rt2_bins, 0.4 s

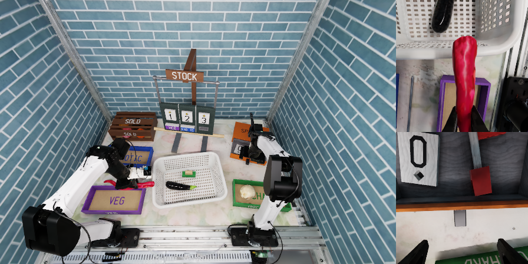R 359 -346 79, 14 -5 -99, -29 -96 1, 82. L 183 221 158, -7 -29 -95, -99 -12 11, 16. Camera -126 -51 893, 64 -1 -76, -1 -100 1

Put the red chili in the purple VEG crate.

0 128 128 128 127 129 128 31 125 170 112 133 125 150 226
